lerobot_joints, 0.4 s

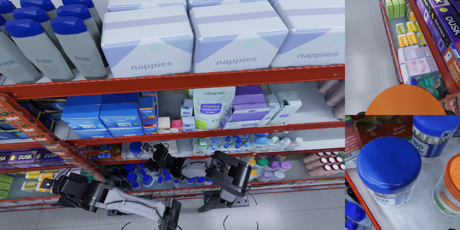R joints 61 96 37 25 10 2, 228 129 72, 54 63 -56, 78 -63 5, 86. L joints 73 31 40 -46 -1 -3, 58 443 213, 21 77 -60, 97 -25 3, 68. Camera -84 11 980, 51 -1 -86, -6 -100 -2
{"right_j1.pos": 60.8, "right_j2.pos": 96.0, "right_j3.pos": 37.4, "right_j4.pos": 25.1, "right_j5.pos": 10.0, "right_j6.pos": 2.4, "right_grip.pos": 94, "left_j1.pos": 72.7, "left_j2.pos": 30.6, "left_j3.pos": 40.5, "left_j4.pos": -46.3, "left_j5.pos": -0.8, "left_j6.pos": -3.2, "left_grip.pos": 74}

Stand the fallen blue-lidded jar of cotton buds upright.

{"right_j1.pos": 60.8, "right_j2.pos": 93.5, "right_j3.pos": 35.6, "right_j4.pos": 28.4, "right_j5.pos": 7.9, "right_j6.pos": 3.5, "right_grip.pos": 94, "left_j1.pos": 72.7, "left_j2.pos": 30.6, "left_j3.pos": 40.5, "left_j4.pos": -46.3, "left_j5.pos": -0.8, "left_j6.pos": -3.2, "left_grip.pos": 69}
